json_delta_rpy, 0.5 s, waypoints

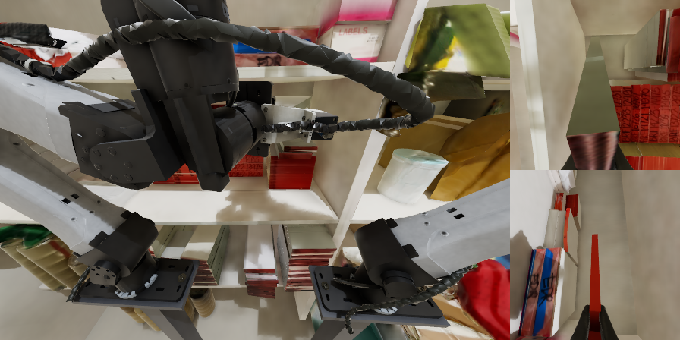R 130 -63 978, 70 71 0, 0 0 100, 9. L 157 -16 722, 96 -28 3, 3 0 -100, 21. Camera -138 -12 763, 87 4 -49, 5 -100 0

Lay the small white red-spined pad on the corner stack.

{"right": {"position": {"x": 0.0, "y": -0.2, "z": 0.2}, "rotation": {"roll": 0.0, "pitch": -0.1, "yaw": 0.0}, "grip": 0.00}, "left": {"position": {"x": 110.4, "y": -76.9, "z": -60.8}, "rotation": {"roll": 0.7, "pitch": 0.9, "yaw": 18.2}, "grip": 0.00}}
